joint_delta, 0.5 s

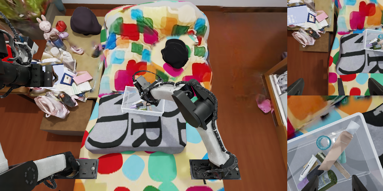R joints 41 135 86 -28 18 67, 382 -47 112, 36 -11 -93, -46 -89 -7, 48. L joints 14 77 98 -84 6 12, 273 357 493, 48 0 -88, 0 -100 1, 94. Camera -32 7 964, 45 0 -89, 0 -100 1

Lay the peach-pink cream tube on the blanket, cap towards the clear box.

R487514489539597701501
